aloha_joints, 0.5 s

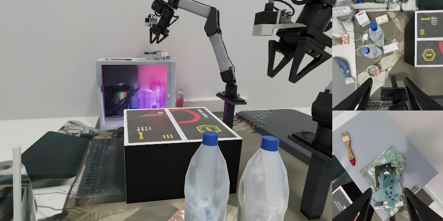R joints -32 113 134 -79 4 6, 381 -566 517, 40 -33 -86, -64 -77 0, 68. L joints 20 61 70 -76 9 18, 213 363 447, 41 -1 -91, -1 -100 1, 69. Camera 543 806 507, -16 -94 -29, -99 16 1
[0.341, 1.057, 1.227, -1.332, 0.159, 0.319, 0.75, -0.565, 1.968, 2.337, -1.385, 0.078, 0.103, 0.74]

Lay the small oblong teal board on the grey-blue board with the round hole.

[0.341, 1.057, 1.227, -1.332, 0.159, 0.319, 0.75, -0.424, 1.683, 2.040, -1.348, 0.023, 0.016, 0.74]
